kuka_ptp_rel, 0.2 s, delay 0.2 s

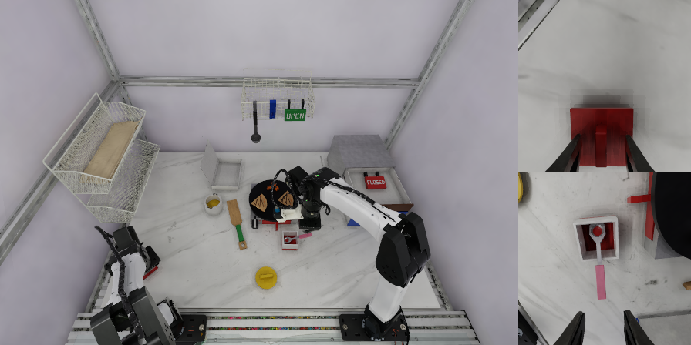R joints 34 104 90 -77 2 -50, 279 -117 133, 1 -4 -100, 100 -9 2, 37. L joints 34 64 28 -34 -4 -11, 179 434 32, 24 24 -94, 71 -71 0, 37. Camera -126 54 890, 65 -1 -76, 0 -100 1

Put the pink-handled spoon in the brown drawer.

R: PTP_REL {A1 -0.02, A2 0.13, A3 -0.27, A4 0.26, A5 -0.05, A6 -0.09}
R: GRIP(38.2)
L: GRIP(36.5)
